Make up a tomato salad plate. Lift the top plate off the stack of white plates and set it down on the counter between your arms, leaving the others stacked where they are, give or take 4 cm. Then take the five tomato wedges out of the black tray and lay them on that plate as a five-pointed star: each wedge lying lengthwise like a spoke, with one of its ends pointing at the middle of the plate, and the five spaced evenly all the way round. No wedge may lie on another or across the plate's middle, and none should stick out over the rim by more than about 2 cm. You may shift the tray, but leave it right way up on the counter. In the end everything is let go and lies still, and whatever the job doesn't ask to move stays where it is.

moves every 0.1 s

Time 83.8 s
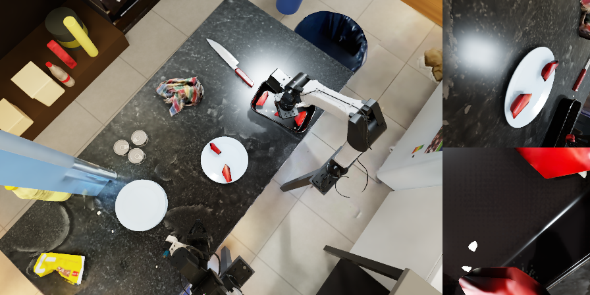C577 R560769350500600498526498404028 L479747244495564577492423564019

R496496496497501502500
R497495497
R497496497
R498498498
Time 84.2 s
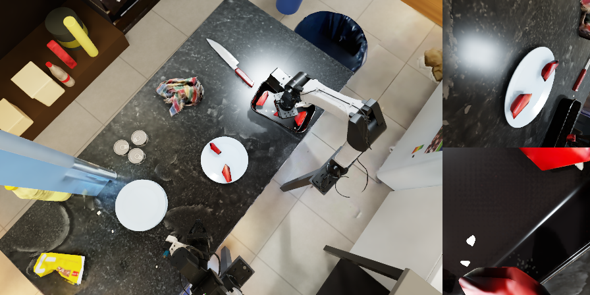C577 R559768349499600496526497403028 L479747244495564577492423564019

R499499498
hold
hold
hold
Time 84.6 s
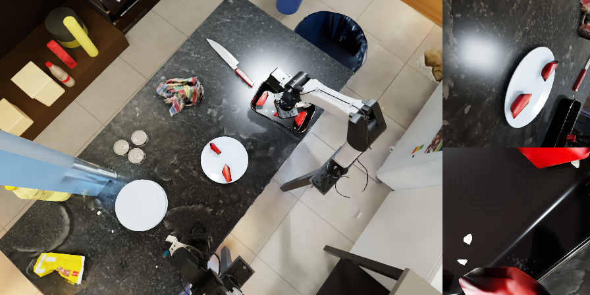C577 R559768349499600495526496403028 L479747244495564577492423564019

hold
R491500495501495499500
R482500489501491499500
R471501482502485499500
R466501478502482499500
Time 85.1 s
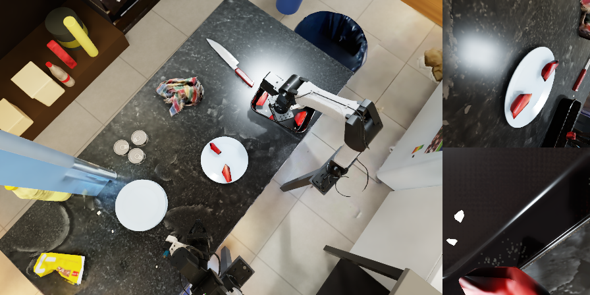C577 R553768345499600495534496406028 L479747244495564577492423564019

R472501483502484499500
R472501484503484498500
R471501483503482498500
R475501485503483498500
